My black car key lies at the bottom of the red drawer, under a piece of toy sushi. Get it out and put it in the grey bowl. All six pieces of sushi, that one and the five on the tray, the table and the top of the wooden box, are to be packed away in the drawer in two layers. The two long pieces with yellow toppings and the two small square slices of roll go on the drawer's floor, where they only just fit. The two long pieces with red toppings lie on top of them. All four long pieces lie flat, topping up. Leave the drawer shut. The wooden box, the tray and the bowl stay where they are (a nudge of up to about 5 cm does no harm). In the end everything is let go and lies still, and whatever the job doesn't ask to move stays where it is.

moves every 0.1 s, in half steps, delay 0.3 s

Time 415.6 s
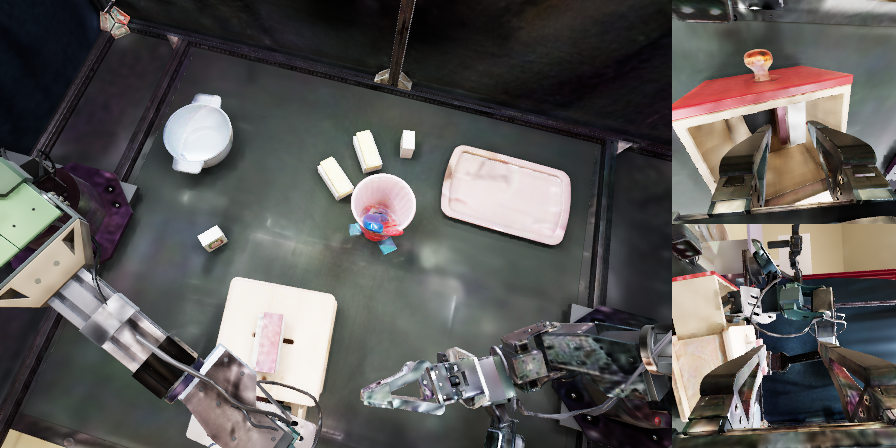C571 R504632246403502476498400500058 L464672242475597504406475522038

L510488497
L510492497
L510492497
L510492497
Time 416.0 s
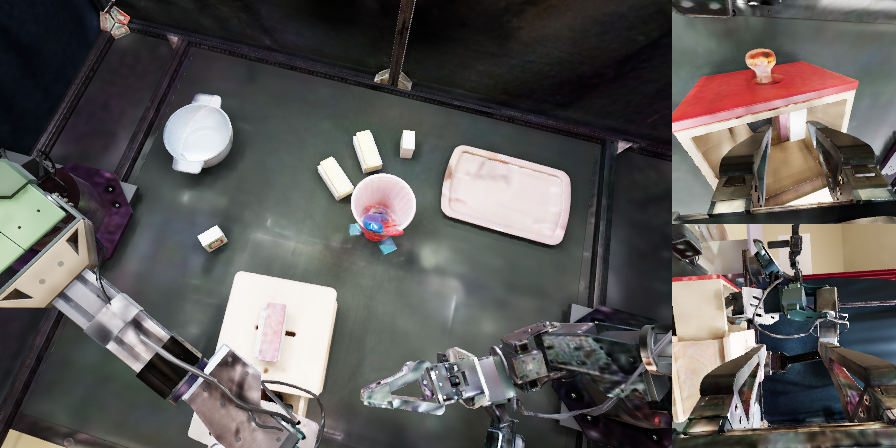C571 R504632246403502476498400500058 L464671242474596505406473522038

L510492497
L508492498
L506496498
L504496499
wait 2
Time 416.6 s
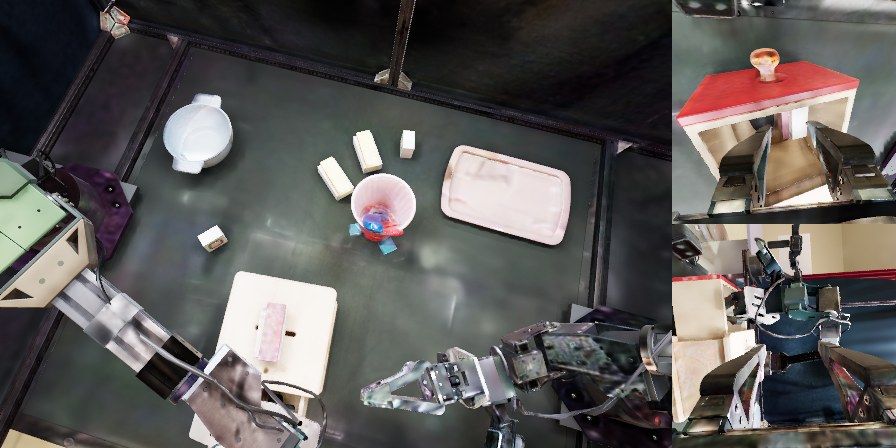C571 R504632246403502476498400500058 L465670242475597505406474522038

hold
hold
L494500500500500506486
L490500501501500512486
L488502501503500516492
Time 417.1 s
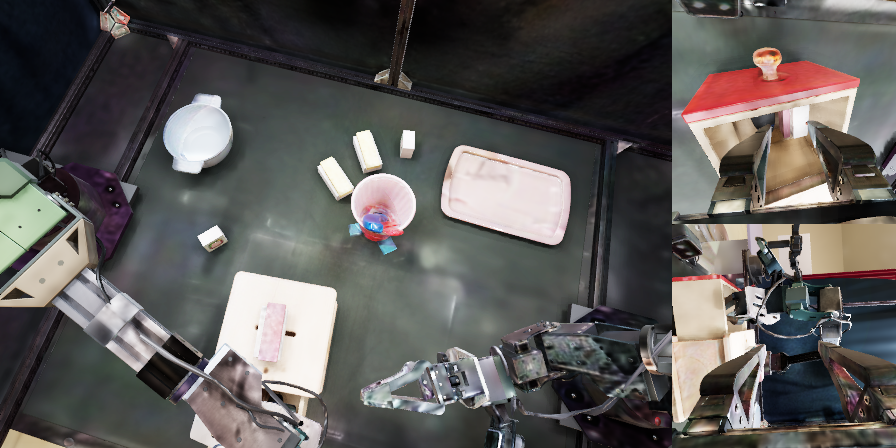C571 R504632246403502476498400500058 L465670242475597505406475522038

L486502502503500518500
L485502500503500516500
L485502500501500516500
L489502499501500510500
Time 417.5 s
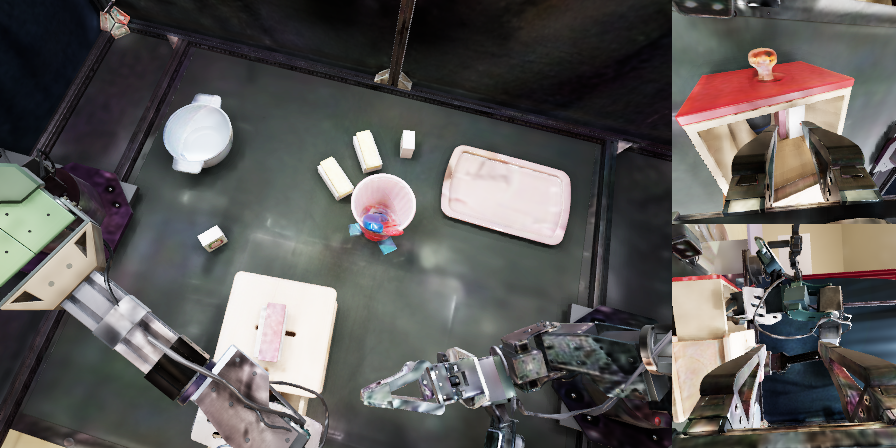C571 R504632246403502476498400500058 L464669242469595506407468520024

L494506500500502506500
L496504499
L496504499
L498502499
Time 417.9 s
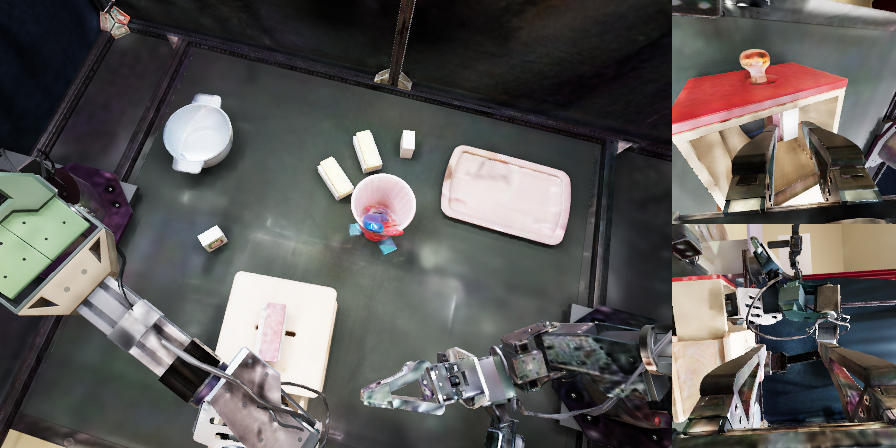C571 R504632246403502476498400500058 L463669242462592507410462520024

hold
L498502499
hold
hold
hold
